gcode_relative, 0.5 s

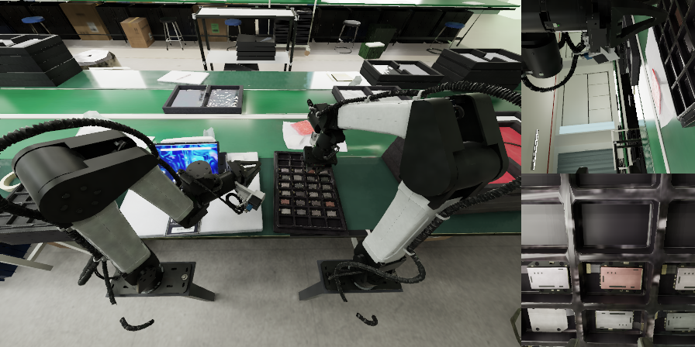R 331 -204 57, 8 3 -100, -7 -100 -3, 33. L 282 -1 133, 57 -82 -3, 7 8 -99, 22. Camera -77 -1 558, 62 -2 -79, -2 -100 1

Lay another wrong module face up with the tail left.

T1 G91 G1 X-2.5 Y0.0 Z-10.8 A-0.3 B1.8 C0.1 S32.2
T2 G91 G1 X0.0 Y0.0 Z0.0 A0.0 B0.0 C0.0 S23.0
